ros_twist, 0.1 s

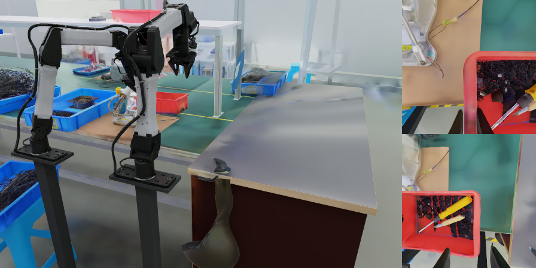R 351 -203 276, 33 14 -93, 1 -99 -14, 39. L 344 -14 177, 30 -14 -94, 3 -99 16, 13. Camera -773 -751 556, 85 35 -40, 38 -92 0

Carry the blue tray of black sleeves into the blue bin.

right_twist: {linear: {x: 0.002, y: 0.003, z: -0.002}, angular: {x: 0.00, y: 0.00, z: 0.00}}
right_gripper: {position: 0.040}
left_twist: {linear: {x: -0.242, y: 0.055, z: 0.079}, angular: {x: -0.06, y: -0.03, z: 0.47}}
left_gripper: {position: 0.000}
